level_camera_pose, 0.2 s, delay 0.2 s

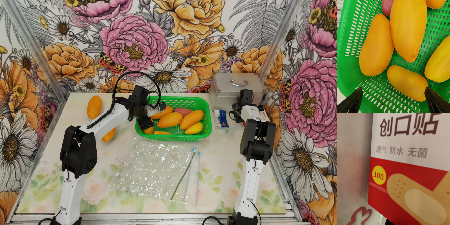R 399 853 731, 20 79 58, 18 55 -82, 0. L -93 769 634, 27 84 47, 31 39 -87, 91. Camera 878, 1 76 65, 100 -1 0
R600713433520579558518555418000 L477692408527584547531539413091

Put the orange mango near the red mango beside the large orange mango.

L489689406538576552521548415090
